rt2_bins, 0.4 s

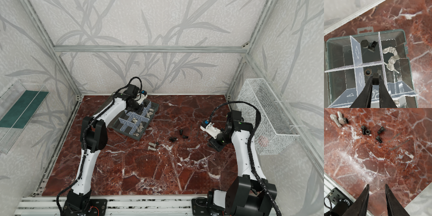R 258 -311 154, 27 27 -93, 69 -72 -1, 31. L 548 78 68, 41 -28 -87, -54 -84 1, 12. Camera -118 -62 888, 64 0 -77, 0 -100 0

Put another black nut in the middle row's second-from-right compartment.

0 128 128 128 128 128 128 170 128 128 112 130 131 128 181
